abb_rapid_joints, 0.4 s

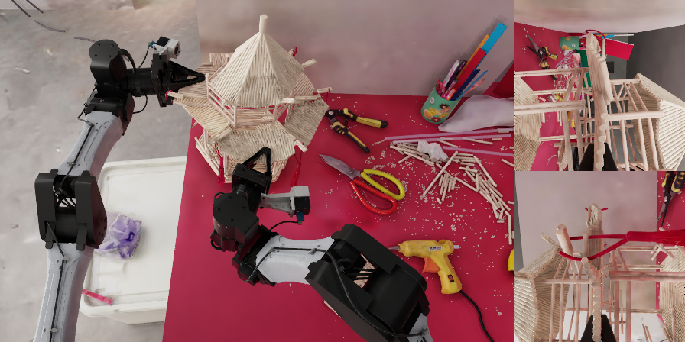R joints 51 126 69 60 72 90, 429 -36 178, 93 -37 1, 3 4 -100, 5. L joints -4 168 150 21 83 -92, 613 100 181, 6 -100 0, -3 0 100, 7. Camera -14 -7 887, 50 -2 -87, -1 -100 1
T_ROB_R: MoveAbsJ [51.0,126.2,68.7,60.2,72.4,90.0], vmax, fine, tool0;
T_ROB_R: g_MoveTo 5.1;
T_ROB_L: MoveAbsJ [-3.8,167.5,150.3,20.6,82.9,-91.7], vmax, fine, tool0;
T_ROB_L: g_MoveTo 6.9;

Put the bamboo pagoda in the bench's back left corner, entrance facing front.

T_ROB_R: MoveAbsJ [51.3,128.9,68.7,59.1,71.4,89.5], vmax, fine, tool0;
T_ROB_R: g_MoveTo 0.0;
T_ROB_L: MoveAbsJ [-3.9,169.2,149.0,21.5,81.4,-93.2], vmax, fine, tool0;
T_ROB_L: g_MoveTo 1.4;
